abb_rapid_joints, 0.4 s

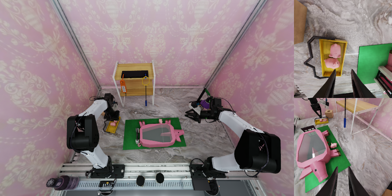R joints -10 87 54 -36 -55 -64, 325 -226 154, 35 77 -54, 90 -43 -2, 25. L joints 4 102 72 -59 5 5, 322 311 74, 2 -8 -100, -3 -100 8, 36. Camera -51 64 797, 63 0 -77, 0 -100 0
T_ROB_R: MoveAbsJ [-9.9,86.8,54.1,-36.2,-55.2,-63.7], vmax, fine, tool0;
T_ROB_R: g_MoveTo 25.2;
T_ROB_L: MoveAbsJ [3.8,102.3,71.9,-58.6,4.8,5.2], vmax, fine, tool0;
T_ROB_L: g_MoveTo 36.0;

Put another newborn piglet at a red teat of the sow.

T_ROB_L: MoveAbsJ [4.4,105.4,77.0,-60.0,2.4,11.0], vmax, fine, tool0;
T_ROB_L: g_MoveTo 36.5;
